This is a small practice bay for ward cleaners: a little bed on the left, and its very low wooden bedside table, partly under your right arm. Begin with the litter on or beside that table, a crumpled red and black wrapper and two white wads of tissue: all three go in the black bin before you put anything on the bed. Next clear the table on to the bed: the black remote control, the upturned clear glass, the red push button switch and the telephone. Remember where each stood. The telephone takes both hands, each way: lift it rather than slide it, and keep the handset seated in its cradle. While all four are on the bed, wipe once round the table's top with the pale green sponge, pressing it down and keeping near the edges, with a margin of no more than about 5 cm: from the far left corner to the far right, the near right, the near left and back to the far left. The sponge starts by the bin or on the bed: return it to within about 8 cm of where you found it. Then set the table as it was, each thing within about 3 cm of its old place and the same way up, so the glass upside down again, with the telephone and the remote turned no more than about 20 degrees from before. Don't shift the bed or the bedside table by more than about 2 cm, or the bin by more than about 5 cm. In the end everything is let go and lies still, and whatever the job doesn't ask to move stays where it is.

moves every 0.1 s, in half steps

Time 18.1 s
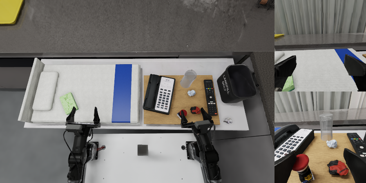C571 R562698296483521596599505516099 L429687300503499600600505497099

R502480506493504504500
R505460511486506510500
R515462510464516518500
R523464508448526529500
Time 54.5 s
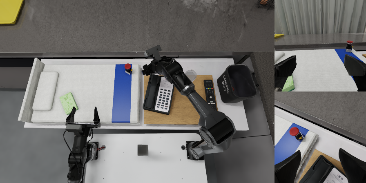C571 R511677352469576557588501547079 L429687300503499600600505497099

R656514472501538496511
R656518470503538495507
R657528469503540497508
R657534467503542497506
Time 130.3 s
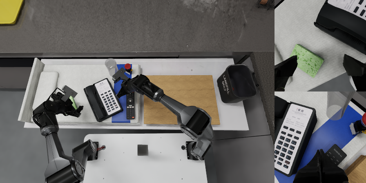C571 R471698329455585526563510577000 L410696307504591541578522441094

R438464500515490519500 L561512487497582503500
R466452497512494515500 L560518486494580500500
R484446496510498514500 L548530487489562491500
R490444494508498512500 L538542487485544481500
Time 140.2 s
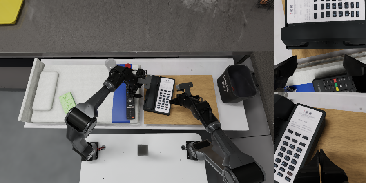C571 R548705318479582553597510522000 L501705330540591505474517405095

R506500498491500498500 L492428508513500494500
R504508501491500498500 L492438508513498494500
R502514501491500498500 L492446508515498494500
R503514503491500498500 L492446510515496494500
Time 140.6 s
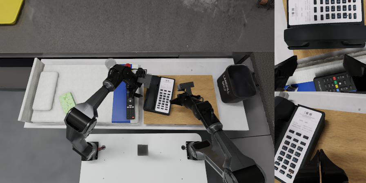C571 R549704318479582552597511522000 L501703330541591505474517405095

R503516503491500498500 L492448510515496494500
R503516503493500498500 L492448510513496494500
R501516502493500498500 L492458510512498497500
R501512502493500498500 L496474509508498498500
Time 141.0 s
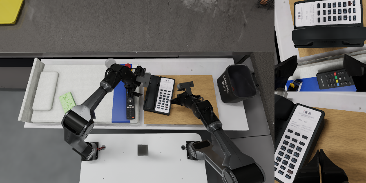C571 R549705318479583551597511522000 L500699331542590509475521405095

R501506502 L497486505
L501494502
hold
hold
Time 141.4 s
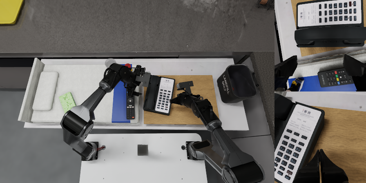C571 R549705318480584550597511522000 L500697331542590511476523406095

hold
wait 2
L472486487495486497500
L442470477490470494500
L403466462481448491500
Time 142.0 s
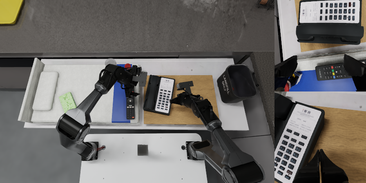C571 R549705318480585549597511522000 L496694330543590512482522404095

L382470454474434488500
R471480500499496502500 L373476446471426485500
R442460499497494503500 L374476443473422485500
R404446489492494502500 L382480447482422480500
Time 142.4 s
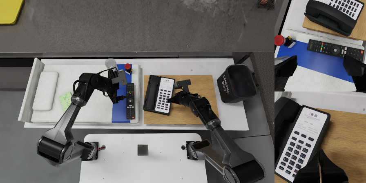C571 R545703319478585549596511524000 L475687322542589521522512403095

R382444477490496501500 L389482452490422480500
R373448468489500497524 L400490461502422477500
R373450467490504494524 L409494471512422476500
R373454467494508493540 L412496481518424476500
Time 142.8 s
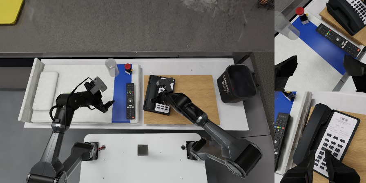C571 R521693315478588542596512525028 L455681312537582543567509426095

R375456466498512492534 L411496485522424475500
R377468467500518492540 L410498489525426477500
R379476469504522493525 L410498489527426476500
R386498471507524494511 L411496493529426477500
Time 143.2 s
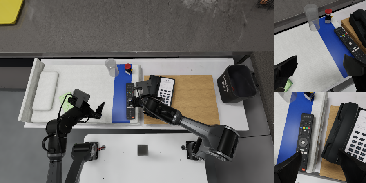C571 R497690309484589542598510517075 L441678306524569568592508461095

R394512475508526498500 L409496494529428477500
R423520484508524498500 L419496501524440483500
R447518490508520500500 L431498506520452488500
R483500498510512497500 L457500516512472492500
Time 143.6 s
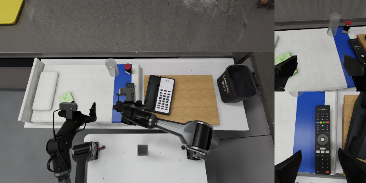C571 R481696305488590543599510507075 L431676302507557582599503490095

R505484503510508497500 L471502523505484496500
R516472506510504497500 L480506526500492500500
R521468507510502497500 L485504529
R521470507510502497500 L487504528
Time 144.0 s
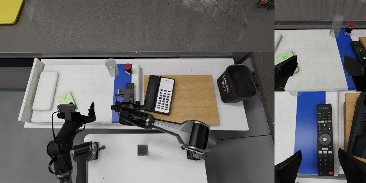C571 R479698306490589544599509505075 L430676302503555584600501495095

R520470505510502497500 L487504527
R518472503508502498500 L488506524
R513480503 L490506517
R509490502 L494504510
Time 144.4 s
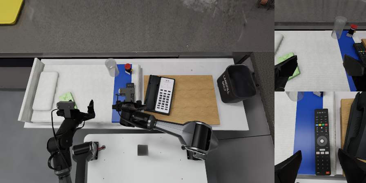C571 R482695306491588547600508504075 L428677304502555583600502496095

R502496501 L497502503
L500500500
hold
hold
